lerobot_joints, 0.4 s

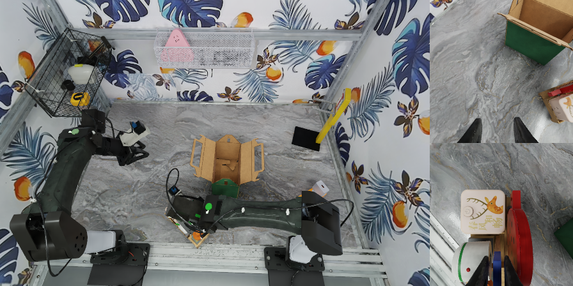R joints 79 93 67 -39 15 26, 117 61 122, 32 35 -88, 75 -66 2, 18. L joints 6 78 72 -63 40 58, 299 226 232, 34 -61 -72, -86 -51 2, 35. Camera -116 -43 903, 56 3 -83, 3 -100 -1
{"right_j1.pos": 78.7, "right_j2.pos": 93.1, "right_j3.pos": 66.9, "right_j4.pos": -38.9, "right_j5.pos": 15.1, "right_j6.pos": 26.4, "right_grip.pos": 19, "left_j1.pos": 6.2, "left_j2.pos": 77.9, "left_j3.pos": 72.3, "left_j4.pos": -63.0, "left_j5.pos": 39.9, "left_j6.pos": 57.5, "left_grip.pos": 38}

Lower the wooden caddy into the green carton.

{"right_j1.pos": 78.5, "right_j2.pos": 92.9, "right_j3.pos": 66.9, "right_j4.pos": -38.6, "right_j5.pos": 15.1, "right_j6.pos": 26.3, "right_grip.pos": 0, "left_j1.pos": 6.2, "left_j2.pos": 77.9, "left_j3.pos": 72.3, "left_j4.pos": -63.0, "left_j5.pos": 39.9, "left_j6.pos": 57.5, "left_grip.pos": 39}
